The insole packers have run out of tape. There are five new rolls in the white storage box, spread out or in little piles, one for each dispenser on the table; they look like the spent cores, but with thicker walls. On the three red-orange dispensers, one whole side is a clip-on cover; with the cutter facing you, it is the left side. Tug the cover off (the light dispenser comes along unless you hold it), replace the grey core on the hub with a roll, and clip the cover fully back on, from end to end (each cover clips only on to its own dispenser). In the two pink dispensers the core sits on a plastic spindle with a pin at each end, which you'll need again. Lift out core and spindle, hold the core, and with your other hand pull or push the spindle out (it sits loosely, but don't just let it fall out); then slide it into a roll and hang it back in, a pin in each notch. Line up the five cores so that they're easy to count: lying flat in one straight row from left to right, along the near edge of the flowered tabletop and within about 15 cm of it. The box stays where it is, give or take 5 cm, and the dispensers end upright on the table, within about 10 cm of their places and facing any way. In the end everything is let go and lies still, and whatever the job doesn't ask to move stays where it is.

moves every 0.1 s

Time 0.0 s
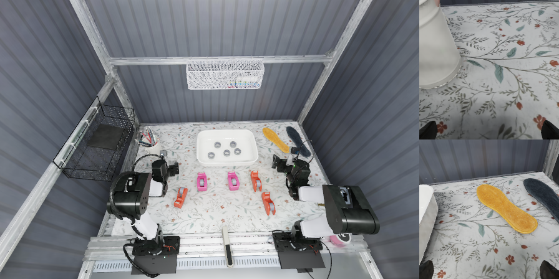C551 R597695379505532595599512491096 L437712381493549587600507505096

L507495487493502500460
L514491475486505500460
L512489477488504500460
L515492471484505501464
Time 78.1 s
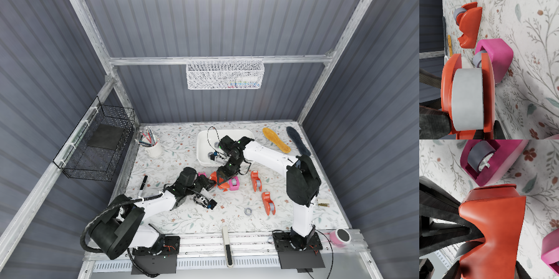C551 R510697341461588473567547558046 L504701343576551540456586473009

R501500499500500499515
R501500500501500499514
R498499500 L498503500
R497499500 L498503501
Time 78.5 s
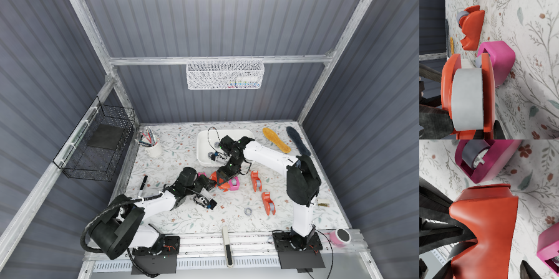C551 R512697341463589473567545558060 L505701343577550539457586474009

R497499500 L498503501
R497499500 L498503501
R500493501 L498503501
R502487503 L498503501
R505481504 L498503501
R507475506500502500500 L498503501
R510468508502507497500 L495499500495492501492
R515463511504512493500 L492494499490486499492
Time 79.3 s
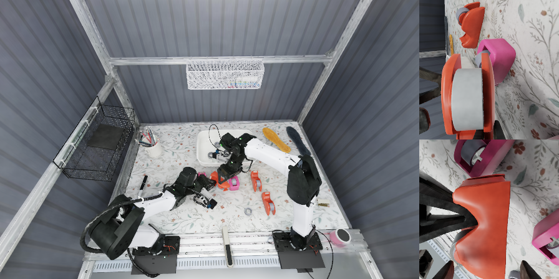C551 R514693342467591474571542557060 L504700343576551541458586471009

R519462511505517490500 L490490497486480498492
R521460511506519488500 L489489495483478497492
R522464511506521488500 L487493494481477497492
R522470511506522487500 L484496495480476497492
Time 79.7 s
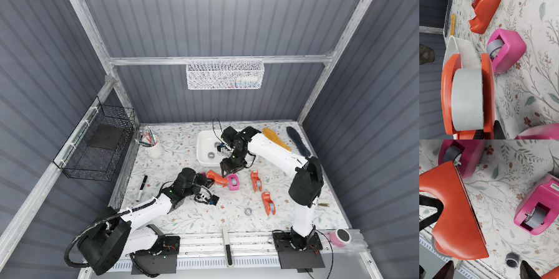C551 R520685346475596484584529546060 L501695343569553550470583453009

R521487509506522486500 L481499494480475497492
R520500509506522486500 L481499493480475498492
R517516509506522487500 L481499493481476498492
R514528507506520488500 L481500494482477498492
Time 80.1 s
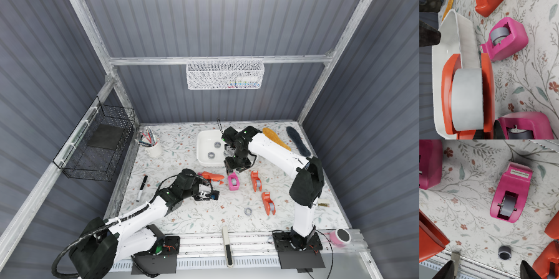C551 R527688347490599490595513529060 L496693342560558555487575435009

R507525507507516492500 L483502494485482499492
R502526511508515494500 L483503493486483499492
R499528514510515495500 L484502493486482499492
R499525513509513496500 L486500493488485499492
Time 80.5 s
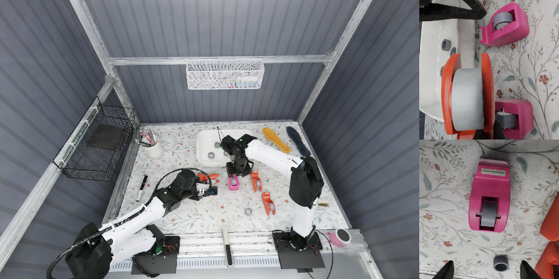C551 R531698347500600494599501517060 L491693340551564557502566425009

R497521511507510498500 L485499493487483498492
R494515511506507500500 L482499492486481497492
R493515509504504501500 L480500491484478497492
R494517506503503501500 L478500491483477497492
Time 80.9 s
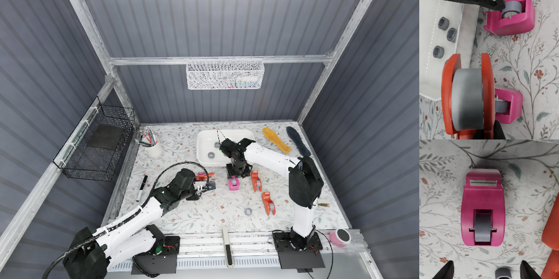C551 R531702349501600498599499511060 L487692339544569557519555419009

R494514504 L477502490483477497492
R495510504 L476504489482476498492
R494505505 L475505488482476498492
R495504504 L474505490482475498492
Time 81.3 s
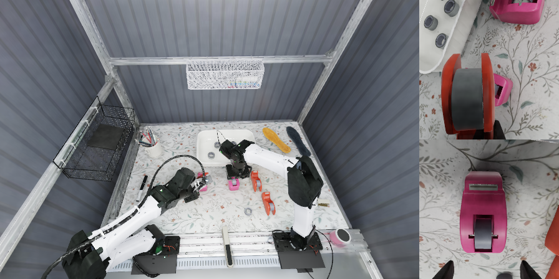C551 R531704349501600499599499510060 L482692337535576554539540417009

R496504503 L473506490482475498492
R496504503 L473508489482476498492
R496504502 L474509488482476498492
R497503501 L475511487482476498492
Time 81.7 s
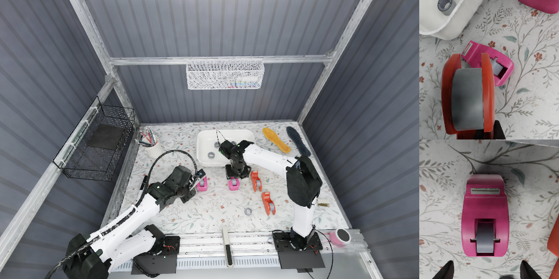C551 R530705350501600500600499509060 L475693335526583549561526425009

R498501500 L476512487481477498492
L477514486481477498492
L478515486481478497492
L481517485481478497492
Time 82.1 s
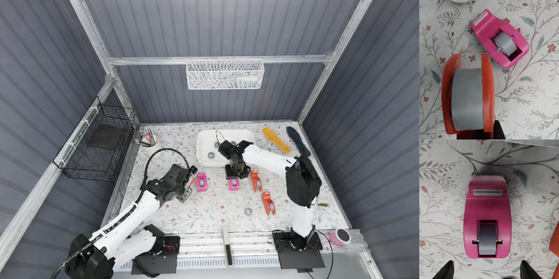C551 R530705350501600500600499509060 L468697334518589541578512439009

L483519486481478496492
L485521486481478496492
L488525487481478496492
L490528486481479496492
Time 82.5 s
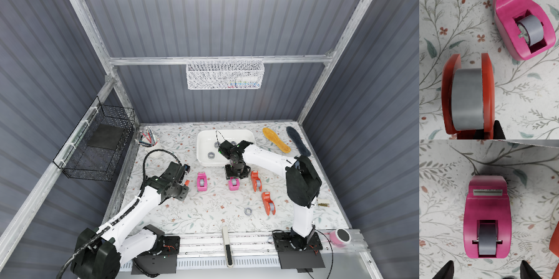C551 R530705350501600500600499509060 L464702333515594531591500458009

L493524486484486498492
L495522487488491499492
L497520488492495500492
L497521488494498501492
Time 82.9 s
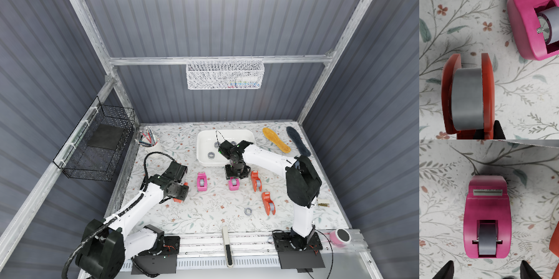C551 R530705350501600500600499509060 L463707332514596525595494469009

L496522489494499501492
L497517490495500501492
L497516491496501501492
L497515491496501502492
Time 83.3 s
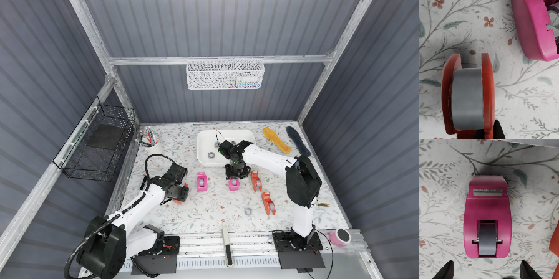C551 R530705350501600500600499509060 L464710332515596525595493470009

L496517490496501502492
L496515490495501502492
L496515489495501502492
L496515490495501502492
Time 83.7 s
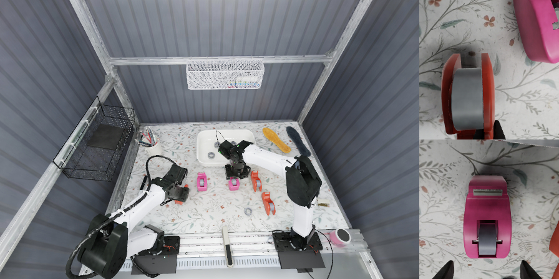C551 R530705350501600500600499509060 L464713332515596525595493470009

L496515489495501502492
L496513488495501503492
L496510489496501503492
L496508489496502503492
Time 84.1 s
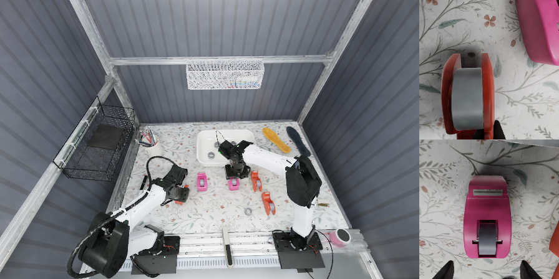C551 R530705350501600500600499509060 L464714332515596525595493471009

L495509488495502503492
L495509488495502503492
L495508489495502503492
L496505491496502502492
